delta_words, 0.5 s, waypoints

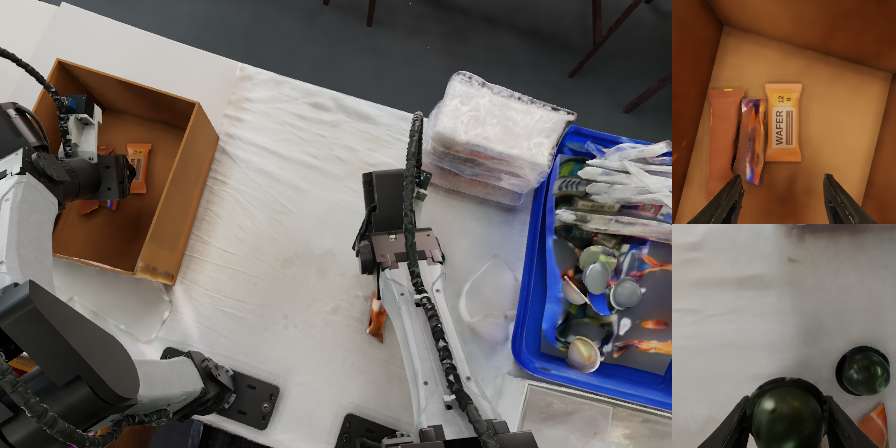R 91 715 143, 12 95 28, 91 0 -41, 52. L -361 680 244, 0 91 42, 100 0 0, 58. Camera 775, 0 97 23, 100 0 0

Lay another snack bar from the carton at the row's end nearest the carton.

R down 4 tipaway 0 close 5 L down 22 away 25 tipaway 7 open 12
